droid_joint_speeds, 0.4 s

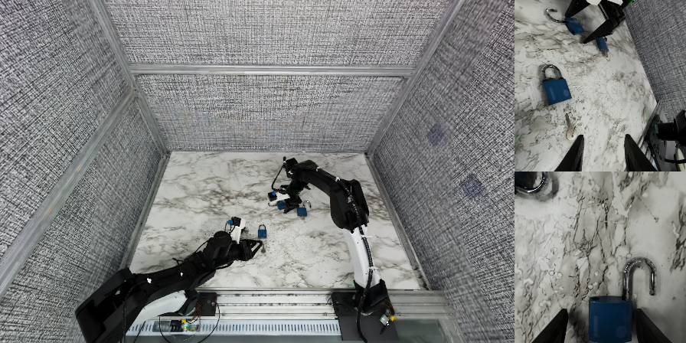R joints 24 137 110 -64 -25 -87, 391 -57 17, -18 37 -91, 93 37 -3, 60. L joints -44 60 7 28 14 -47, 185 65 90, 45 -79 -42, -34 -59 74, 37. Camera -119 68 887, 64 -1 -77, 0 -100 1

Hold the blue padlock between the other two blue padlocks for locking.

[0.00, 0.02, 0.00, 0.02, 0.00, 0.01, 0.40, -0.03, -0.01, 0.01, -0.02, -0.05, -0.85, 0.59]
